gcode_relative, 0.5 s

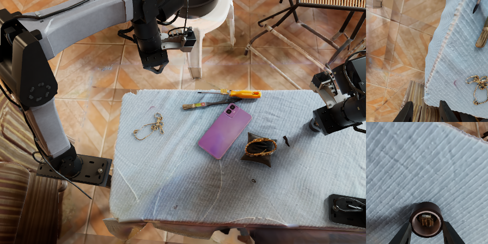R 223 -275 35, 18 11 -98, 49 -87 -1, 39. L 300 193 109, 0 0 -100, -91 -42 0, 33. Camera -86 5 718, 35 13 -93, 16 -98 -8

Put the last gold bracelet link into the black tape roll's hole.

T1 G91 G1 X-17.0 Y-9.7 Z76.2 A1.3 B-2.2 C0.0 S40.5
T2 G91 G1 X0.0 Y0.0 Z0.0 A0.0 B0.0 C0.0 S33.5
